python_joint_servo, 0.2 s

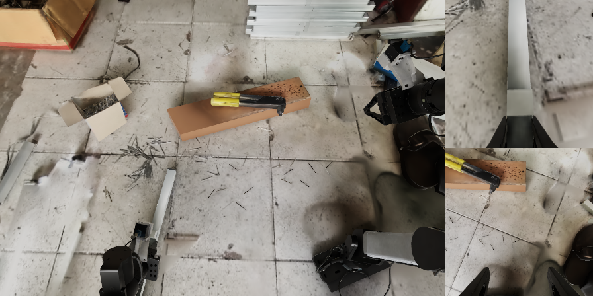R joints -29 81 102 -86 -14 -26, 271 -402 309, 47 1 -88, 0 -100 -2, 63. L joints -20 51 9 -5 6 10, 219 203 26, 60 -32 -74, -52 -85 -4, 24. Camera 70 47 814, 41 -15 -90, -35 -94 0
right.servo_j([-0.502, 1.415, 1.782, -1.506, -0.238, -0.446])
right.gripper.move(0.063)
left.servo_j([-0.349, 0.896, 0.150, -0.088, 0.100, 0.172])
left.gripper.move(0.024)

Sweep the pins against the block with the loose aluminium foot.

right.gripper.move(0.064)
left.servo_j([-0.695, 1.085, 0.204, 0.017, -0.314, -0.303])
left.gripper.move(0.000)
